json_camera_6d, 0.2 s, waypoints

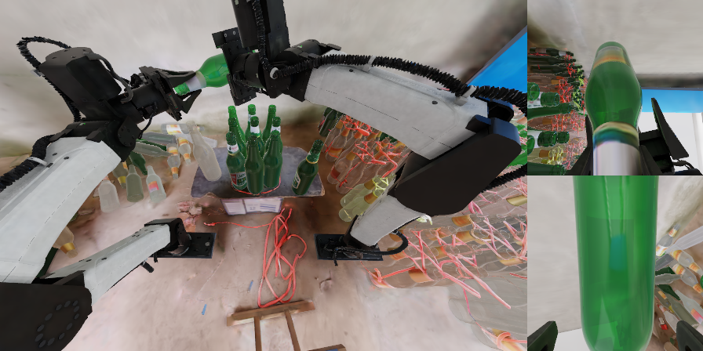R -94 -277 388, -57 -49 67, 20 70 68, 93. L -176 -232 370, 68 -62 40, -1 -55 -83, 35. Camera 784, 0 -56 -83
{"right": {"position": [-0.094, -0.277, 0.388], "rotation": [0.800, -0.520, 0.300, 0.201, 0.703, 0.682], "gripper": 0.093}, "left": {"position": [-0.176, -0.232, 0.370], "rotation": [-0.733, -0.563, 0.381, -0.010, -0.552, -0.834], "gripper": 0.035}}

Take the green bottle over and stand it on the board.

{"right": {"position": [-0.104, -0.289, 0.405], "rotation": [0.796, -0.520, 0.310, 0.195, 0.705, 0.682], "gripper": 0.094}, "left": {"position": [-0.176, -0.232, 0.370], "rotation": [-0.733, -0.563, 0.381, -0.010, -0.552, -0.834], "gripper": 0.000}}
